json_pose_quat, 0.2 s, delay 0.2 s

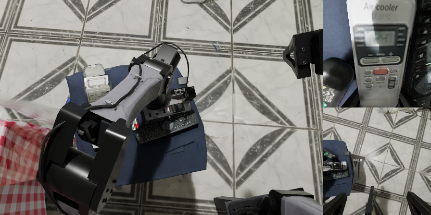R 283 -275 321, 48 -2 -87, 1 -100 3, 92. L 321 13 2, -1 0 -100, -100 -8 1, 52. Camera 97 31 716, 31 -5 -95, -17 -98 0
{"right": {"position": [0.283, -0.275, 0.321], "rotation": [0.013, 0.968, 0.010, 0.250], "gripper": 0.092}, "left": {"position": [0.321, 0.013, 0.002], "rotation": [0.002, 0.736, -0.677, -0.006], "gripper": 0.052}}

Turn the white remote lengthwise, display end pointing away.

{"left": {"position": [0.321, 0.013, 0.052], "rotation": [0.001, 0.736, -0.677, -0.007], "gripper": 0.042}}
